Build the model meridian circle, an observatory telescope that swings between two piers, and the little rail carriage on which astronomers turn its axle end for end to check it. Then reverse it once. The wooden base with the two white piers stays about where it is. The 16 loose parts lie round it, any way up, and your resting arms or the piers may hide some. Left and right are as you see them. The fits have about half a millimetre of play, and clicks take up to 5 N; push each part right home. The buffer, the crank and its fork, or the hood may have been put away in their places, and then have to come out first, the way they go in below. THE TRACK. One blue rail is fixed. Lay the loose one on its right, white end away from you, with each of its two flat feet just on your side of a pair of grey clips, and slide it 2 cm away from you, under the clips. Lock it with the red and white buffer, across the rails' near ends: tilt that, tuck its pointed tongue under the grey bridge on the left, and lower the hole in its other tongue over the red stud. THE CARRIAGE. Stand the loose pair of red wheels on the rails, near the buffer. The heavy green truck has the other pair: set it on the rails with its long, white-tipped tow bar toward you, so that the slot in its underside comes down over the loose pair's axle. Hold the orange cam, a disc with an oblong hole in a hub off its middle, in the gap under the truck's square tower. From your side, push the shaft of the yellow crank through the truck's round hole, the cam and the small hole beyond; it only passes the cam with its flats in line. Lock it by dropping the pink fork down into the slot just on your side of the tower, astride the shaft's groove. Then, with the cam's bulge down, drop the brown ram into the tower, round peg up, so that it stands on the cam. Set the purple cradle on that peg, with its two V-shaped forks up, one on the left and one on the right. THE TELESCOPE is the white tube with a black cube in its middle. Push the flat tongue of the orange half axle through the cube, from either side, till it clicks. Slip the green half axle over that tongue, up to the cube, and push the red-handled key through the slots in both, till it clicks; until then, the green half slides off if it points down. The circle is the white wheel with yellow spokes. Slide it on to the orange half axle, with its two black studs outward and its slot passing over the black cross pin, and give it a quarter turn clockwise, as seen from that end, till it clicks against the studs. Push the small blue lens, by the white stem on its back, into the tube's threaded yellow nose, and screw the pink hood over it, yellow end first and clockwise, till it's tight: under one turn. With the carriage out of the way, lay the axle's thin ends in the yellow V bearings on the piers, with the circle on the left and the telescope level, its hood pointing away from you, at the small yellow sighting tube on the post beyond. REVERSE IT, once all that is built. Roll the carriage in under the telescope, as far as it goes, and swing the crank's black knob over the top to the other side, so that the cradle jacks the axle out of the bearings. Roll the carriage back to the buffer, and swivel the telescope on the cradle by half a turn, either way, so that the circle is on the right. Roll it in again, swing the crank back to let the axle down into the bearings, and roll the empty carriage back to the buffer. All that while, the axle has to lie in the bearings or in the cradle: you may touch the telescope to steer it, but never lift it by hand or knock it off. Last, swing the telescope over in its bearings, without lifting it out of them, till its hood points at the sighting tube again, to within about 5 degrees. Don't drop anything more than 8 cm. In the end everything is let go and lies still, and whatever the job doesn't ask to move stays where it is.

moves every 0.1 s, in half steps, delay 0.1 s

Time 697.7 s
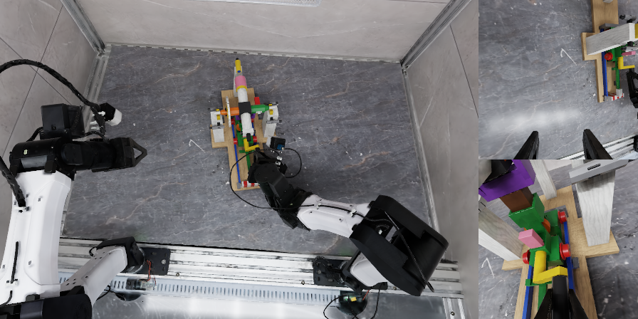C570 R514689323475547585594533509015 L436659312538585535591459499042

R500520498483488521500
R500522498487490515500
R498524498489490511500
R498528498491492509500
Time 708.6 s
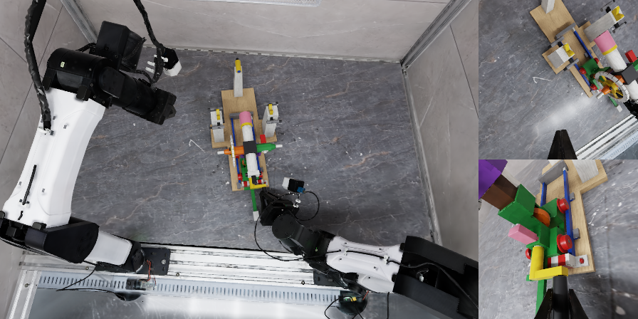C570 R518693293459546579583556510015 L463638328535591522584480449000

L553512506499528520500
L555514506501530520500
L557518506501530520500
L556522502501530520500
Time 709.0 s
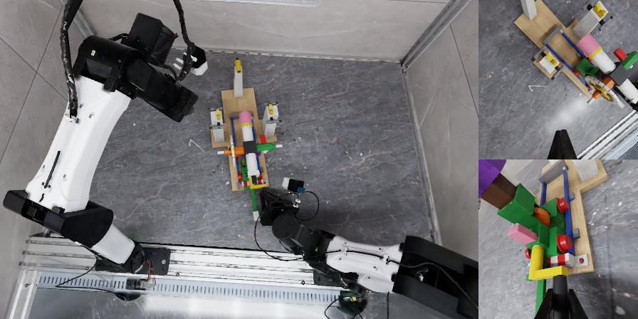C570 R518693293459547579583556510015 L474637329532593519576487436000

L558524500501530520500
L558528498503530518500
L560530496503530518500
L560534494503530520500
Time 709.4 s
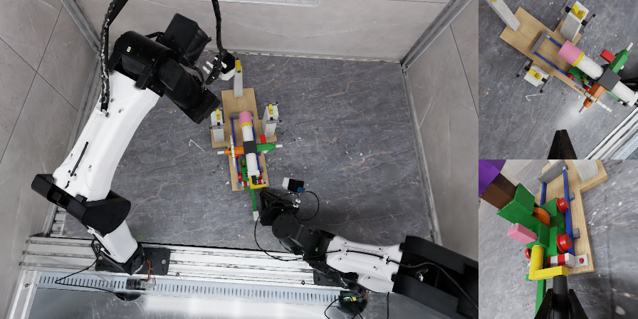C570 R518693293459547579583556510015 L485639329530594517565493425000

L564532494505530520500
L563538490505530520500
L563540488505528518500
L561542486505528518500
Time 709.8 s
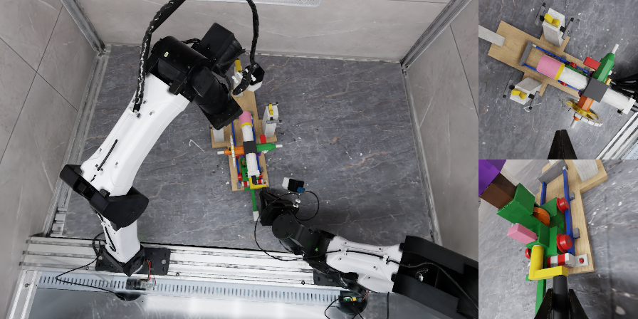C570 R518693293459547579583556510015 L496642326526595515552499415000

L563542486507530518500
L567542483507530518500
L567544481509530517500
L567546477509530517500
